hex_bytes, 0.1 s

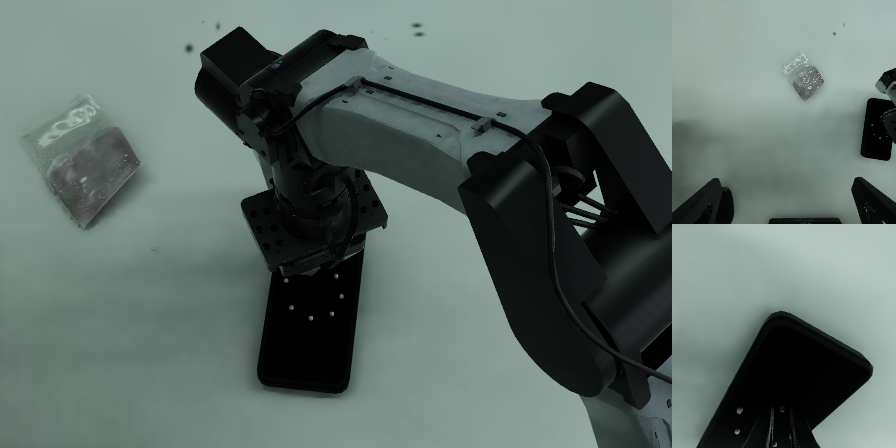R -16 795 386, 1 100 -1, 92 0 40, 14. L -276 516 336, -4 89 45, 100 2 4, 95. Camera 823, 0 88 47, 100 0 0

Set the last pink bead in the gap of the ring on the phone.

8007FF7CB800800800DAB800800800800800800000
